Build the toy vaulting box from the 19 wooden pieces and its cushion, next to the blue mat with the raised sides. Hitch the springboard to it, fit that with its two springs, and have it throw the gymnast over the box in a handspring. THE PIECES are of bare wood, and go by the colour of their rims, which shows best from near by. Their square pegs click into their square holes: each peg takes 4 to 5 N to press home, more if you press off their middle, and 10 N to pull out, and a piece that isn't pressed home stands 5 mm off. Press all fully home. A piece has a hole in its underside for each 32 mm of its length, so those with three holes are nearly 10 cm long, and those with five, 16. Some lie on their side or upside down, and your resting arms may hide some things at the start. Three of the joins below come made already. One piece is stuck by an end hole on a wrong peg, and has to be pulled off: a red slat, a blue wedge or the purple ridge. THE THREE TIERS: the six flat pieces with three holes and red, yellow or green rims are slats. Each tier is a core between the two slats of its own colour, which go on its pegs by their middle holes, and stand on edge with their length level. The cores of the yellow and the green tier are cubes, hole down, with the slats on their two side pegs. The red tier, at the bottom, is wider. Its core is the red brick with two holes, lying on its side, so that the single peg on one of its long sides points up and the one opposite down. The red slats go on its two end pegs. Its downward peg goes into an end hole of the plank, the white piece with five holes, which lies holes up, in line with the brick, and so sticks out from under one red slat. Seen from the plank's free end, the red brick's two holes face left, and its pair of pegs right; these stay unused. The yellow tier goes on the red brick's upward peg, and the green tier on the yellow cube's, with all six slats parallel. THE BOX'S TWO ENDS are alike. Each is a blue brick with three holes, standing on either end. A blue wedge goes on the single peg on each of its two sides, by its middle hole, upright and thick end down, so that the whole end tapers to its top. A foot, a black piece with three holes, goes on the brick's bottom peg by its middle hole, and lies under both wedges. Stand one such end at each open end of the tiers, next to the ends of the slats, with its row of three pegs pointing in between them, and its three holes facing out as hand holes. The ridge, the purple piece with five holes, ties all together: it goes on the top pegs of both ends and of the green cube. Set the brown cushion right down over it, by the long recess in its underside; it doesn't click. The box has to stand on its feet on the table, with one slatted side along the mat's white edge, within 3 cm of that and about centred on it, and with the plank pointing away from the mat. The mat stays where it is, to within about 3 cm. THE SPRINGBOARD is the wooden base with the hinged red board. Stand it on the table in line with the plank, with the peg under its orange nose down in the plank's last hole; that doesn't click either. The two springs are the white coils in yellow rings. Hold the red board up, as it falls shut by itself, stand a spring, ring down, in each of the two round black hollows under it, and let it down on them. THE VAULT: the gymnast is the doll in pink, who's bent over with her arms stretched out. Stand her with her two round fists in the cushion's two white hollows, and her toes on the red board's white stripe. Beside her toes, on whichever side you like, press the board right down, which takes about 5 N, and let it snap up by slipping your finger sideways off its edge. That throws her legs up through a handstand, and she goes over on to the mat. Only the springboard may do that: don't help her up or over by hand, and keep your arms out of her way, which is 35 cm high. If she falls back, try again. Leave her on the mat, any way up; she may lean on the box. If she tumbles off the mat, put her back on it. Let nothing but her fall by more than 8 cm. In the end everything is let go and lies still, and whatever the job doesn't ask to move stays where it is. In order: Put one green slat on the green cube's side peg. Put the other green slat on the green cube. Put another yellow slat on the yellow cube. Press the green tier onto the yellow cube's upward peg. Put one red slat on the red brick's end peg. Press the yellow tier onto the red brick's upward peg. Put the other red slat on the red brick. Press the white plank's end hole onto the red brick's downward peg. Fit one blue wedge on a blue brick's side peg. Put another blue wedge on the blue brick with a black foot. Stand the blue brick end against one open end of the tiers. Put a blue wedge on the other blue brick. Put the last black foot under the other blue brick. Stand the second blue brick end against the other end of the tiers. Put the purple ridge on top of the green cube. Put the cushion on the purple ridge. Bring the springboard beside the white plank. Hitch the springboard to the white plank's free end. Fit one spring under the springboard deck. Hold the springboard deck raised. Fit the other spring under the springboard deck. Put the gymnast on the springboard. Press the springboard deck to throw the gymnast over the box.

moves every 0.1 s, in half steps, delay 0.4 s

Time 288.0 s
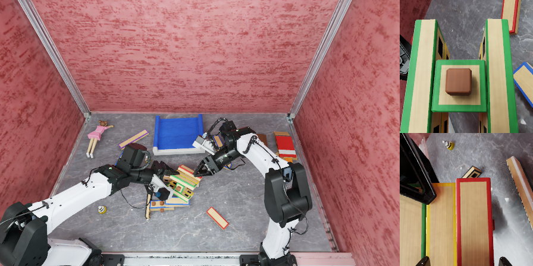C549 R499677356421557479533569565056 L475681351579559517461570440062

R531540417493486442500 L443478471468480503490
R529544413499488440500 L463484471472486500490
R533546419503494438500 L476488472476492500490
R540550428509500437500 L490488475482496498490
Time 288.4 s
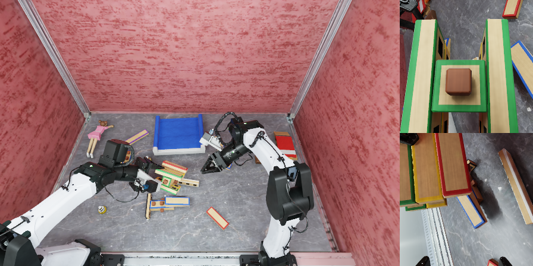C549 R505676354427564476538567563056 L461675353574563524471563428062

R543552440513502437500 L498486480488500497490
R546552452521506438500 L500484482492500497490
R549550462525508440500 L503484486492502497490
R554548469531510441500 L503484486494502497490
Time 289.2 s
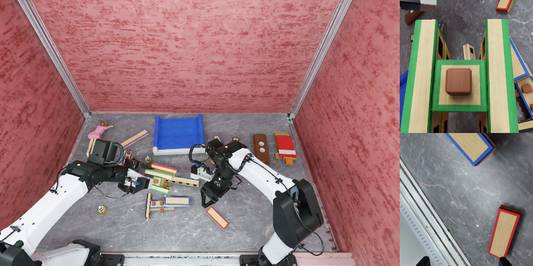C549 R508691328470591472561540568056 L455674350571567523475554420062

R540528517534512473500 L503484488494502495490
R534524521530512479500 L503486490496500496490
R530520522527510484500 L503488490
R524516520525508486500 L503490490
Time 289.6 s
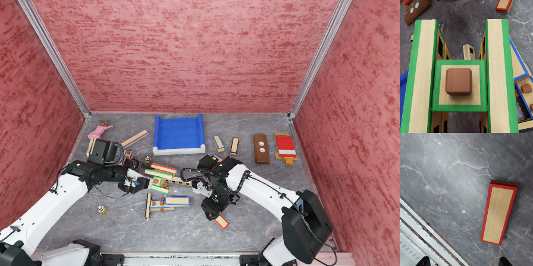C549 R513698322490598484569518570056 L455674350571567523475554420062

R522510518523504488500 L503490490
R520510518521504490500 L503492492
R520510518519504492500 L503492492
R517510517517502492500 L503492492
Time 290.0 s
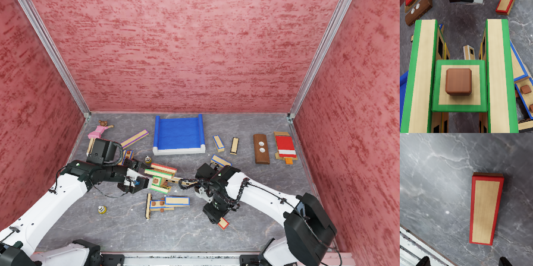C549 R515702321497600491572508569056 L455674350571566523476554420062

R515506517515502493500 L503492492
R513500517516502495500 L503492492
R513498517514502495500 L503492492
R515498515513502493500 L503492492
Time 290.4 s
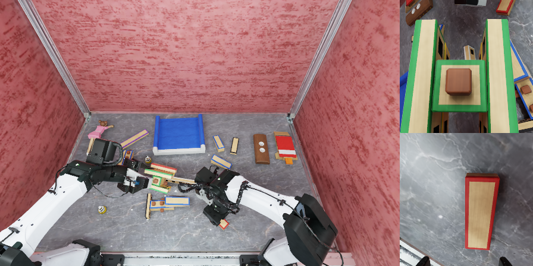C549 R516705321499600494573505568056 L455674350571566523476554419062

R515496515513500493500 L503494494
R517496515513500493500 L502496496
R517496515511502493500 L502498496
R517496515512502495500 L504498496
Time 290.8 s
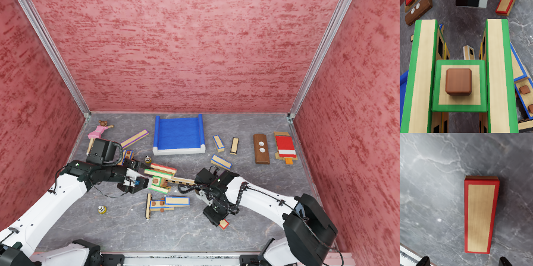C549 R515706322498600495573505568056 L455673350571567523476553419062

R517496515512502495500 L504496496
R517496515511502493500 L502496498
R517496515513500493500 L502498498
R517496515513500493500 L502496498
R517496515511502493500 L504498498
R517496515512502495500 L504498498
R517496515512502495500 L504498498
R517496515511502493500 L504498498
R517496515513500493500 L502498498
R517496515513500493500 L502498498
R517496515511502493500 L504498498
R517496515512502495500 L504498498
R517496515512502495500 L502498498
R517496515511500493500 L502498498
R517496515513500493500 L504498498
R517496515513500493500 L504498498
R517496515511502493500 L502498498
R517496515511502493500 L502498498
R517496515511502493500 L504498498
R517496515511502493500 L504498498
R517496515511502493500 L502498498
R517496515511500493500 L502498498
R515496513512500495500 L504498498
R511496509508500497500 L504498498
R509498507506500497500 L502498498
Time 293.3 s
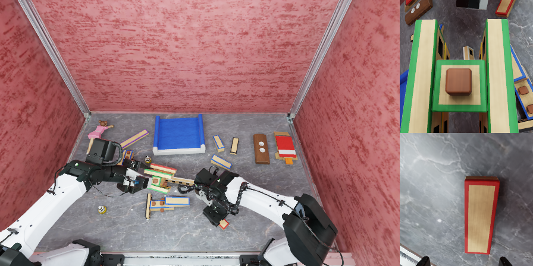C549 R515706322499600496573504568056 L455673349571567523477553418062

R506498505 L502498498
R506500505 L504498498
R509508507 L504496498
R509514507 L504498498
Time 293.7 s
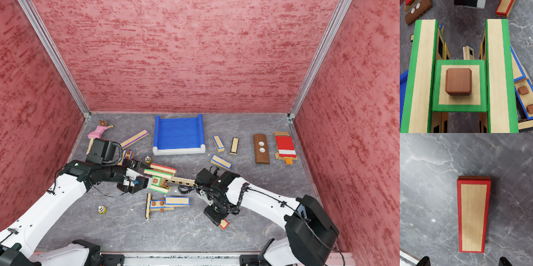C549 R516705323500600498573501568056 L455673349571567523477553418062

R509522507 L502498498
R509524509 L502498498
R507528511 L504496498
R505532512 L504498498
R505536512 L502498498
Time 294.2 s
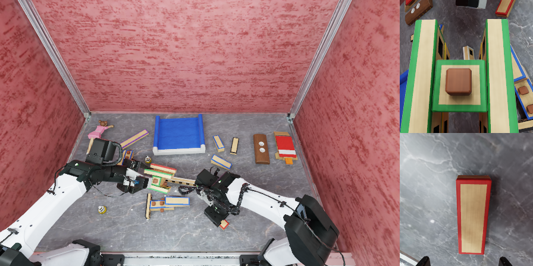C549 R517707322500600498573501568056 L455673349571567523477553418062

R505536512 L502498498
R505532512 L504498498
R503526512 L504498498
R503524512 L502498498
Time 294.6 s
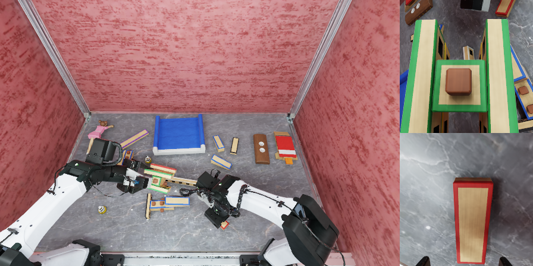C549 R517711322500600499573501568056 L455673349571567523477553418062

R505524510 L502498498
R507524509 L504498498
R507522509 L504498498
R507518509 L502498498
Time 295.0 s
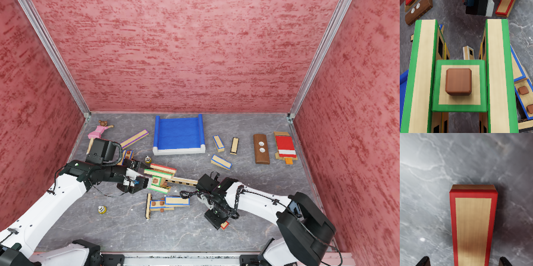C549 R517714322499600499573501568056 L455673349571567523477553418062

R507514507 L502498498
R509510507 L504498498
R510510505 L504498498
R510510505 L502498498
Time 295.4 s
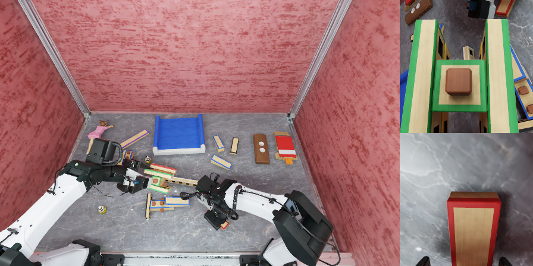C549 R517717323499600499573501568056 L455673349571567523477553418062

R510510505 L502498498
R510508505 L504498498
R510508505 L504498498
R510508505501500494500 L502498498
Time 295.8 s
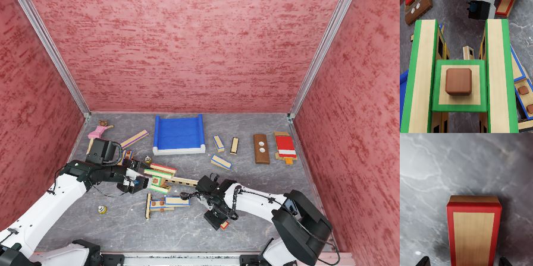C549 R517717323499600500573501568056 L455673349571567523477553418062

R510508505501500494500 L502498498
R510508505 L502498498
R510508505 L504498498
R510508505 L504498498
R508506505 L502498498
R506504503
R502502502
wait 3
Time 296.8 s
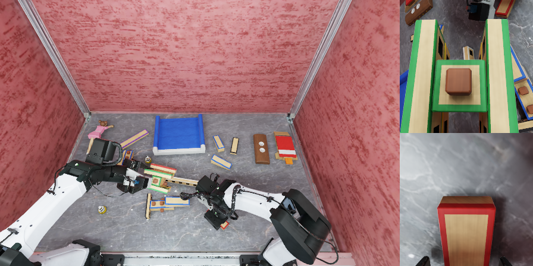C549 R517718323501600500574499568056 L455673349571566522477553418062

R502502500500500500460
R502502500500500500460
R502502500500500500462
R500500500500500500470
R500500500500500500470
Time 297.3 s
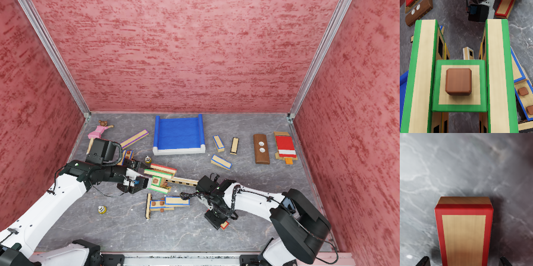C549 R518718324501600501574499568038 L455673349572566522477553418062

R500500500500500500470
hold
hold
hold
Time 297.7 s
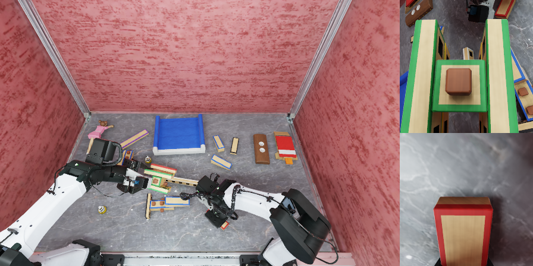C549 R518718324501600501574499568030 L455673349572566522476553418062

hold
R500486500
R500472500
R500442502502498500490
R498414504506496499490
R495420506508496501490
R502420504516484497490
R514424501523476490490
R516428501533466487490
R515432509539464489490
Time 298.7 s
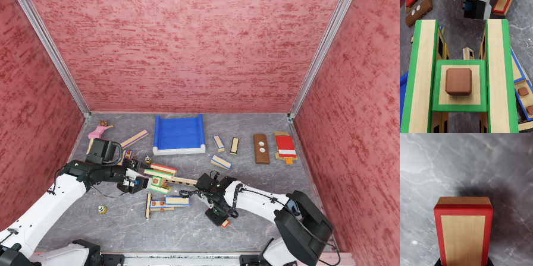C549 R517710325501600503574498568030 L455673349572566522476553418062

R513444515543464488490
R513456517543466486490
R516464519545466484490
R514466521547468484490
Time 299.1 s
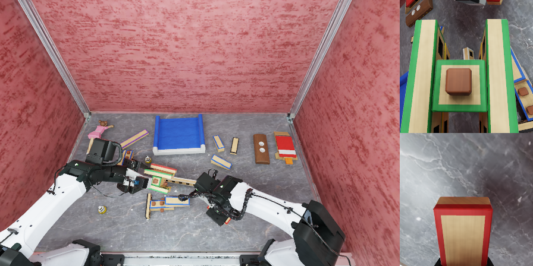C549 R519702324504599515563485576030 L455673349572566522476553418062

R508460527549470488490
R501456530551470492490
R499452534553470491490
R497450534555472491490
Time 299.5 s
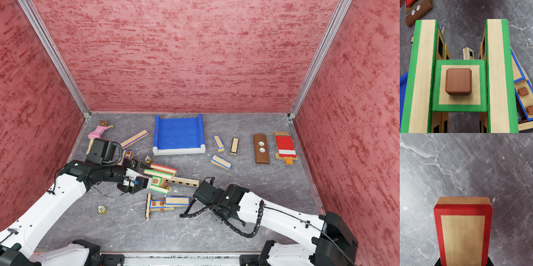C549 R522699324507594535547466582030 L455673349572566522476553418062

R495444535558474493490 L506496503496500498490
R495440535558476493490 L513492507490498497490
R495436535560478495490 L525486512482494496490
R497432532560480495490 L538488517471490494490
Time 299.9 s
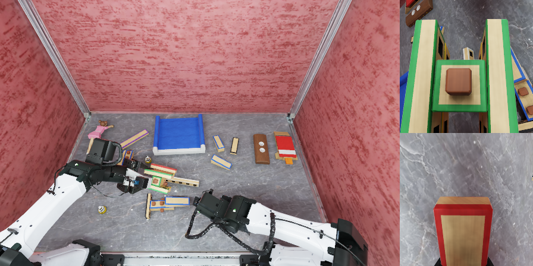C549 R523695327505584555530447579030 L455673349572566522476553418062

R499428530562484495490 L550490520459486493490
R498424528564486495490 L558488525451482494490
R504420524566492494490 L566490524447478494490
R508418521566496494490 L570492522444476497490
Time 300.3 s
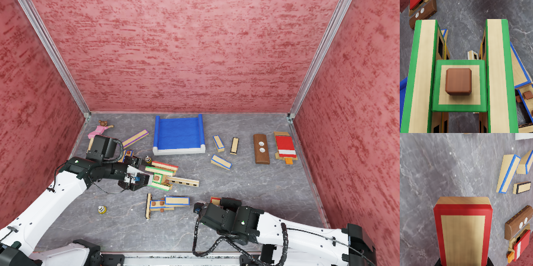C549 R524691330500568573516428567030 L459669351573565520478551417062

R511422517558500497490 L572498518442474499490
R513426513552504500490 L574502520442472501490
R511438509540506503490 L576508516442472503490
R508448505533506505490 L575512514442472505490
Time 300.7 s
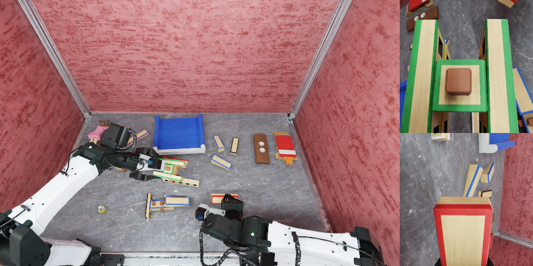C549 R525685332496547588504412547030 L470665355574566511484534407062

R506458505523506506490 L577516511442470507490
R504466504517506509490 L579520511443470509490
R500470504513506509490 L581524505445470511490
R500474502511504511490 L581528503445470513490
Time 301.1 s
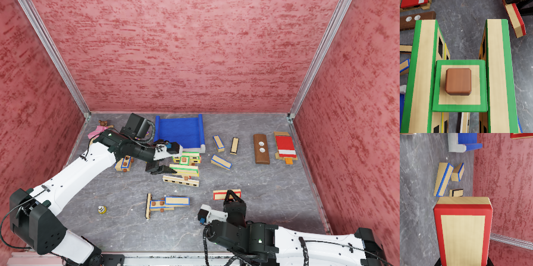C549 R527679333496531595499405531030 L483663357575567501493510401062

R498476502509504511490 L552528502459476512490
R500476502509504511490 L544532502463476513490
R500478502509504509490 L540532501467478513490
R500478502509504509490 L545530504471480513490
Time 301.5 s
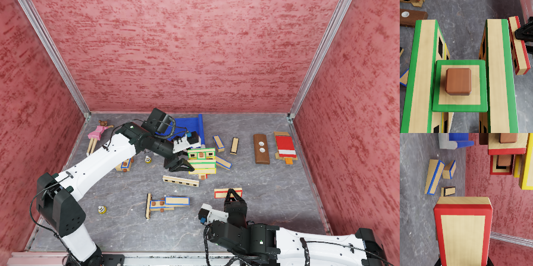C549 R527678334497527596499404527030 L497663358574567492503484401062

R500478502509504511490 L538530503477484512490
R500478502509504511490 L532532501479486512490
R500478502509504511490 L524530504483486511490
R500478502509504511490 L521530506487488511490
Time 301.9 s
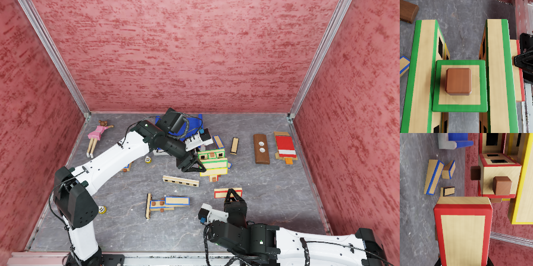C549 R527678334497527596499404527030 L505664357573567486511469406062

R500478502509504509490 L519530506489488511490
R500478502509504509490 L517530507489490511490
R500478502509504509490 L517530507491490511490
R500478500509504511490 L517530509491490511490
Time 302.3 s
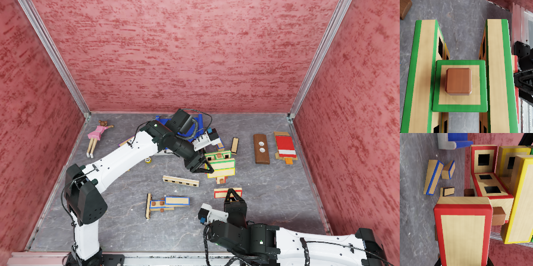C549 R527678334497527596499404527030 L510665355572567483516461409062

R500478502509504511490 L513530507493492511490
R500478502507504511490 L507530509497492510490
R500480502507504511490 L503528510499494510490
R500480502507504511490 L501528512501494508490
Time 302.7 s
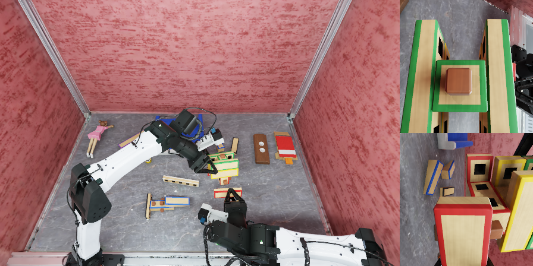C549 R527678334497527596499404527030 L513666354572567481518456412062

R500480500507504511490 L501528512501494508490
R500480500507504511490 L501528512501494508490
R502480502507504511490 L501528512501496508490
R502478502507504511490 L501528512503496508490
